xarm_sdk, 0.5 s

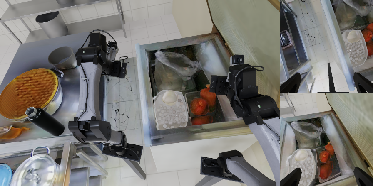R 272 -193 484, 85 1 -52, 2 -100 0, 92. L 274 288 476, 49 0 -87, -1 -100 0, 92. Camera -203 -19 1044, 53 24 -81, 21 -97 -14
right.set_servo_cartesian([272.2, -192.6, 484.2, 179.5, -58.7, 1.6])
right.set_gripper_position(850)
left.set_servo_cartesian([274.1, 288.0, 475.8, -179.8, -29.1, -0.5])
left.set_gripper_position(850)

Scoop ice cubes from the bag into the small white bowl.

right.set_servo_cartesian([271.1, -152.8, 413.5, 175.6, -49.3, 11.4])
right.set_gripper_position(798)
left.set_servo_cartesian([235.6, 341.9, 461.1, -172.8, -37.3, 7.9])
